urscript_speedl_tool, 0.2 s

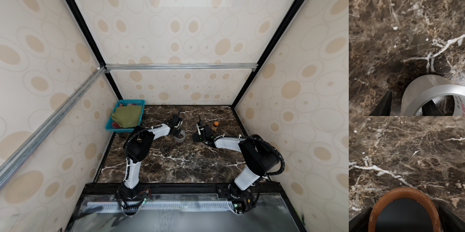R 203 768 437, -13 77 62, 98 -1 21, 92. L 23 770 468, 26 88 40, 84 -1 -54, 40. Camera 798, 0 77 64, 100 -1 0

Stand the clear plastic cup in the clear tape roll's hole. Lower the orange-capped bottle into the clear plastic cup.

speedl(in_tool([0.023, 0.000, -0.052, 0.00, 0.03, 0.03]), a=5) # right
rq_move(4) # right
speedl(in_tool([0.046, 0.001, -0.091, 0.01, 0.05, 0.01]), a=5) # left
rq_move(146) # left
